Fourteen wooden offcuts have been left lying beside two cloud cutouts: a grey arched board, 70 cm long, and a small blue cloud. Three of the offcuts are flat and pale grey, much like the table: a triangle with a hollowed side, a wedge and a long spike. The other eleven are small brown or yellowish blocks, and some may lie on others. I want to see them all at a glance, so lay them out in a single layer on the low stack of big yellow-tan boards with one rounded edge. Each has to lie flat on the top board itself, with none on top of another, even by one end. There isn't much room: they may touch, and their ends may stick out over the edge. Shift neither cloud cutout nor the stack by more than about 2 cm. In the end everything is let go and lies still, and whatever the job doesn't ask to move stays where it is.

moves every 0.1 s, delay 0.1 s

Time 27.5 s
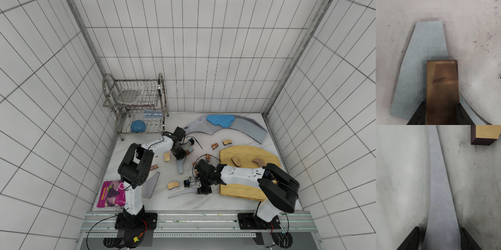C550 R516721316456590493487501599044 L495720367522596517555502416036

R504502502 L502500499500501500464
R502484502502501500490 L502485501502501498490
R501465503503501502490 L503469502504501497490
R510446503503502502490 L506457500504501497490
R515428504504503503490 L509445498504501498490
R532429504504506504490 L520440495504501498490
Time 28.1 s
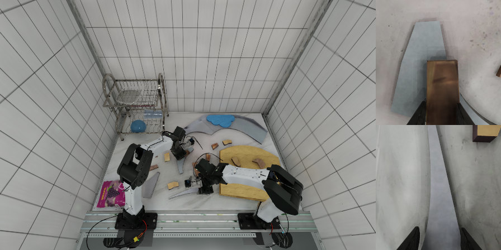C550 R519713315457590493487501599044 L496716367523596517554502416036

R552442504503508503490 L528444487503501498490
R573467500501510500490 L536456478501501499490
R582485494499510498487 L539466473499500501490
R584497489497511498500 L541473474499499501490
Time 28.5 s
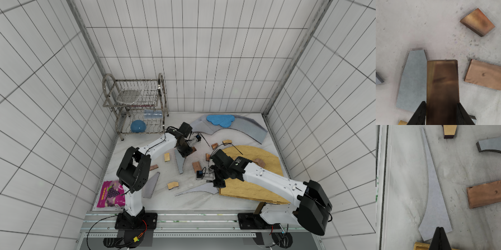C550 R538699319455589504501496600000 L509705362526595517549502413036

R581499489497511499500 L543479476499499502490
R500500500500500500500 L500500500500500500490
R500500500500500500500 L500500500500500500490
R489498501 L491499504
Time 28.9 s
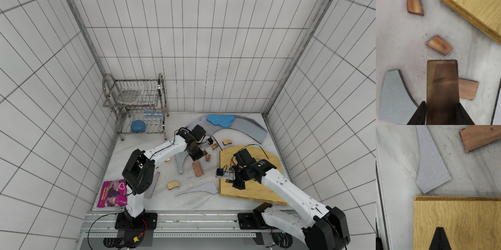C550 R550703316460591500504501600000 L517703356528595515546500411036

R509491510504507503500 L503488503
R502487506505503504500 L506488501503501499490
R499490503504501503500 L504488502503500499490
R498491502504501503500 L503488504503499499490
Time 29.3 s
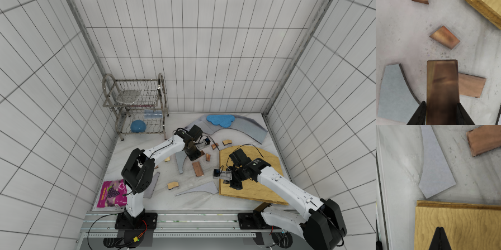C550 R553703318459591504511501599000 L517703356527595514547500411036

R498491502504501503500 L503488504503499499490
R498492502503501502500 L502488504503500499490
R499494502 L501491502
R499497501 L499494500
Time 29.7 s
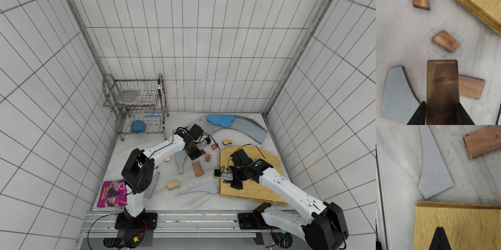C550 R553701319458591506511498599000 L518701358529594516546501411036

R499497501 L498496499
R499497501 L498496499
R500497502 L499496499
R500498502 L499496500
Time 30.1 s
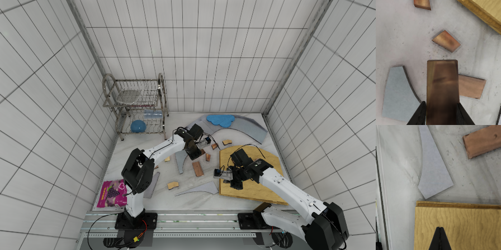C550 R553701319458591506512499599000 L517701357528595516546502411036

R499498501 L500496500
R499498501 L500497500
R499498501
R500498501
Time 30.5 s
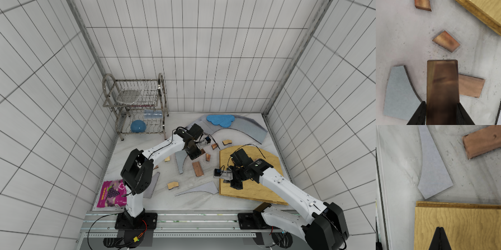C550 R553700319458590507512498599000 L517700357528594517547502411036

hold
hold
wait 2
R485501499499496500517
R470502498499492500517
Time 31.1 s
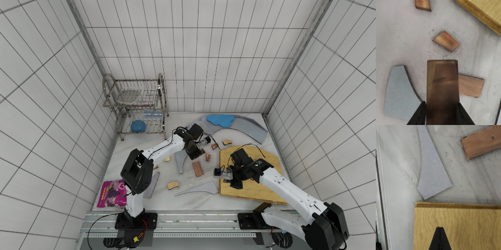C550 R553700319457590507512498599002 L517700357528594517547502411036

R453506497498489500533
R445511500498488500521
R444520502499490501529
R445528504500491501518
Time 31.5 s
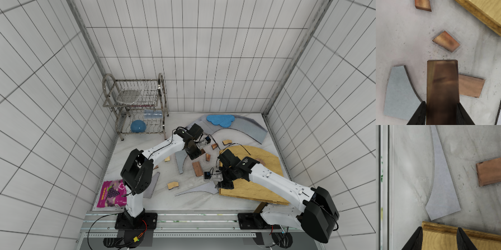C550 R537703317459591496496502600046 L517700357528594517547502411036

R460534505501494502513
R472536506502496502500
R484524507503499503500
R492517502
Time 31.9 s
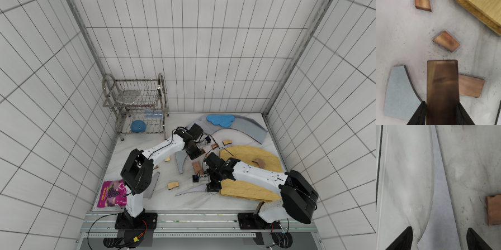C550 R527712318458591494490502599059 L517700357528594517547502411036

R497511499
R499510498
R501511497
R502512496
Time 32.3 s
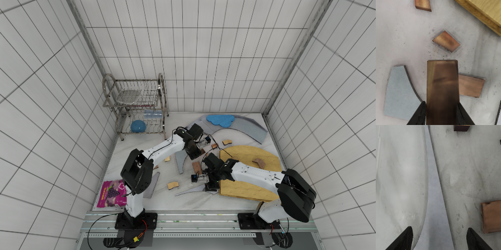C550 R525712319456590496490500599059 L517700357528594517547502411036

R502510496
R502507497
R501503499
hold
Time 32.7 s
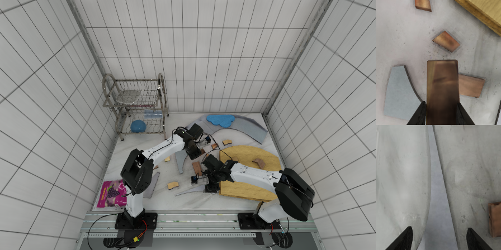C550 R526714318457590495490501599059 L517700357528594517547502411036

hold
hold
R500506500
R499512500
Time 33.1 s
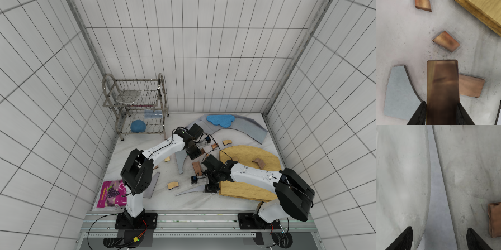C550 R526715318457590495490501599059 L517700357528594517547502411036

R499516500
R499515500
R498511502
R497508503
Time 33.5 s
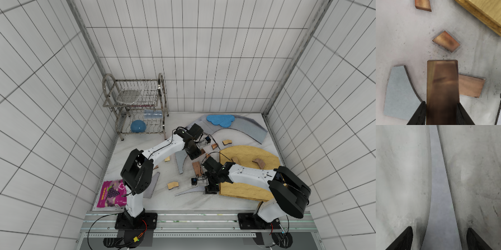C550 R527720317459591494490502599059 L517700357528594517547502411036

R496505503
R497504502
R499503501
R500503500
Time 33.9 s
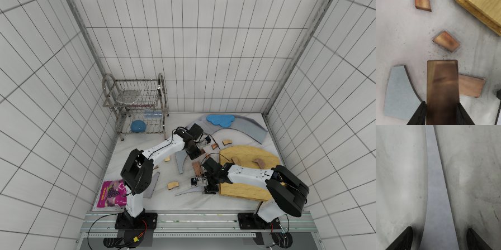C550 R525721318457590495490501599059 L517700357528594517547502411036

R501503499
R502504499
R502503499
R502503499
R502504499
R502503499
R502503499500499499460
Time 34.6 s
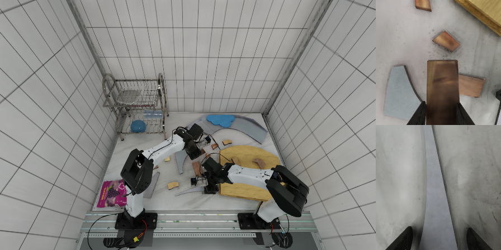C550 R525721318456590495490500599059 L517700357528594517547502411036

R502503499500499499460
R502503500500500499460
R503503500500500499462
R503503500500500498462
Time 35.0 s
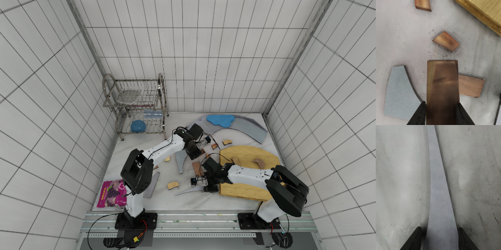C550 R525721318456590495490501599039 L517700357528594517547502411036

R503503500500500499462
R502485501501500500490
R500468501502500502490
R505447501502501502490
R506428502503502503490
R519430502502506503490
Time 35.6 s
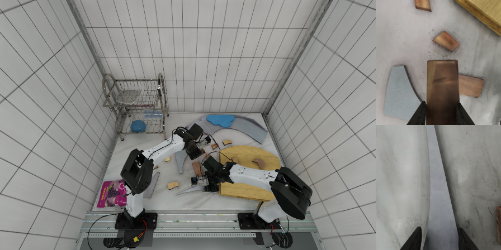C550 R526715318457590495490500599039 L517700357528594517546502411036

R532442499501509502490
R554468497498515500490
R566482496498519499490
R576493495497523499490
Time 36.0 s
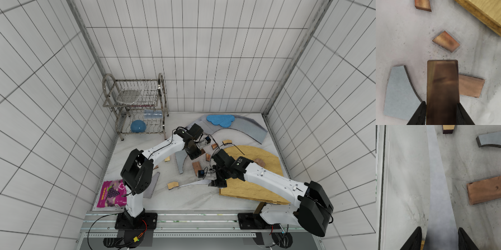C550 R539700320454589505504497600039 L517700357528594517546502411036

R579497493497524499490
R579497494498524500490
R577497492498522500490
R574497489498519501490 L512501494
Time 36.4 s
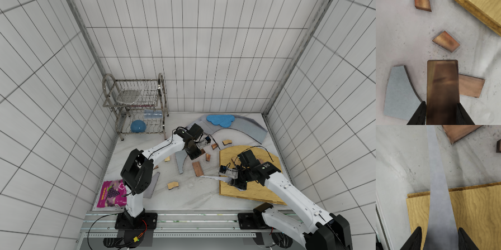C550 R567701321462590519538497592039 L517700357528594517546502411036

R571497487498517502490 L523501489499500501490
R568496487499515503490 L545503478498501502490
R564495488500513503490 L559509471497500504490
R562494492502512504490 L566518465496499506490
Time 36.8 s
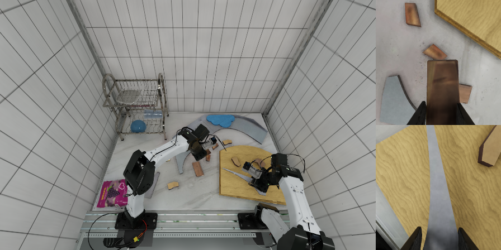C550 R595702318470592526566500575039 L531696352532593517542502409036

R563491498504512503490 L565523463495498508490
R562491503507512501490 L559525467495496509490
R560493506508512499490 L555526471496495509490
R548502508508509498490 L538534478496495509490
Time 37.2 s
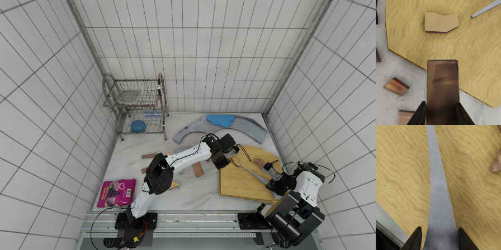C550 R617705315472592528580506559039 L557698340532594513538500408036

R537510509508507497490 L524543483497495509490
R521511509507503497490 L504545491497495509490
R511511508507501498490 L496542499499495508490
R503508507506500499490 L494534504500495506490
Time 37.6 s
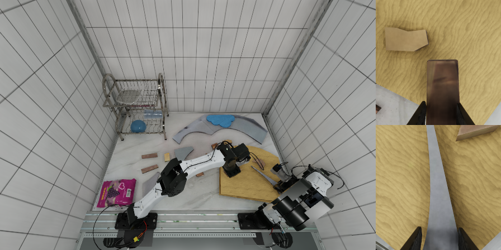C550 R625712316476592531584503555039 L565706334528595510539498408036

R502505506506500500490 L495532505501496505490
R501500506506500500490 L496529505501497504490
R501499505505500500490 L496527504501498504490
R501497504504501500490 L496524504500498504490
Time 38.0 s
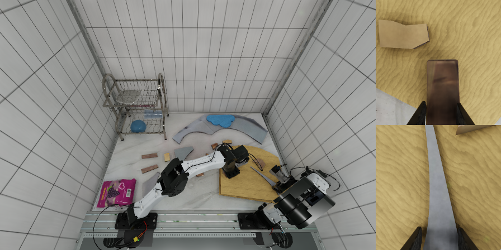C550 R625714316476591533583502555039 L564709334527596510540499408036

R500496503504501500490 L496522504500498504490
R499496503503501501490 L496521504500498504490
R499496503503501501490 L496521504500498504490
R499496503503501501490 L496521503500498504490
